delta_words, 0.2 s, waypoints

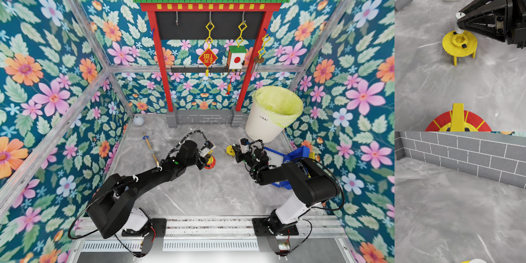R 229 705 440, -48 25 84, 87 -1 49, 15. L 67 655 353, 74 50 44, 51 0 -86, 5. Camera 799, 0 78 62, 100 0 0

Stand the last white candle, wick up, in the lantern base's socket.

R down 11 near 1 tipnear 1 close 4 L right 0 tipaway 0 close 5
